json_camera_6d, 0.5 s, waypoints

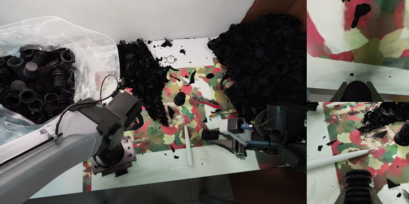R 176 103 529, -86 2 51, 22 -89 39, 28. L -92 176 486, 5 62 78, 95 -28 15, 27. Camera 541, 4 -40 -92
{"right": {"position": [0.176, 0.103, 0.529], "rotation": [-0.464, -0.451, -0.762, 0.218, -0.892, 0.395], "gripper": 0.028}, "left": {"position": [-0.092, 0.176, 0.486], "rotation": [-0.311, -0.736, 0.602, 0.949, -0.276, 0.152], "gripper": 0.027}}

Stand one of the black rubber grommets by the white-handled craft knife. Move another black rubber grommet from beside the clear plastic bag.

{"right": {"position": [0.176, 0.106, 0.530], "rotation": [-0.461, -0.450, -0.765, 0.210, -0.893, 0.399], "gripper": 0.017}, "left": {"position": [-0.095, 0.179, 0.487], "rotation": [-0.313, -0.732, 0.606, 0.949, -0.275, 0.158], "gripper": 0.016}}
